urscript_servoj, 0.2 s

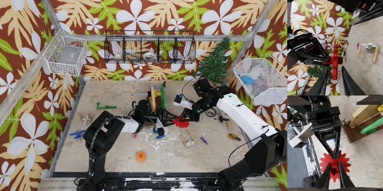R joints 19 90 85 -71 -30 -41, 275 -116 214, 1 54 -84, 91 -36 -22, 20. L joints -36 111 54 51 60 80, 280 -84 190, -12 -99 -5, -23 7 -97, 29. Camera -125 85 874, 64 -1 -77, -1 -100 0
servoj([0.3361, 1.5697, 1.4812, -1.2424, -0.5237, -0.7233]) # right
rq_move(199) # right
servoj([-0.6247, 1.9346, 0.9486, 0.8942, 1.0521, 1.3916]) # left
rq_move(173) # left

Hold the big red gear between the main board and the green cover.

rq_move(255) # right
servoj([-0.6279, 1.9467, 0.9448, 0.9248, 1.0449, 1.3878]) # left
rq_move(174) # left
